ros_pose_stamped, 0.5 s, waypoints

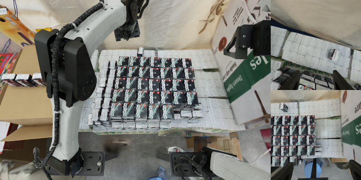R 275 -278 392, 46 -1 -89, -2 -100 0, 94. L 532 57 218, 52 14 -84, 27 -96 1, 56. Camera 44 3 642, 43 1 -90, 1 -100 -1
right_pose: {position: {x: 0.2752, y: -0.2783, z: 0.3917}, orientation: {x: 0.971, y: -0.009, z: 0.237, w: 0.001}}
right_gripper: {position: 0.0940}
left_pose: {position: {x: 0.5323, y: 0.0569, z: 0.2185}, orientation: {x: -0.950, y: -0.130, z: -0.281, w: 0.035}}
left_gripper: {position: 0.0563}

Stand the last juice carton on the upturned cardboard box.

right_pose: {position: {x: 0.2751, y: -0.2782, z: 0.3918}, orientation: {x: 0.971, y: -0.010, z: 0.237, w: 0.000}}
left_pose: {position: {x: 0.5699, y: -0.0128, z: 0.1908}, orientation: {x: -0.956, y: 0.005, z: -0.294, w: -0.026}}
left_gripper: {position: 0.0569}
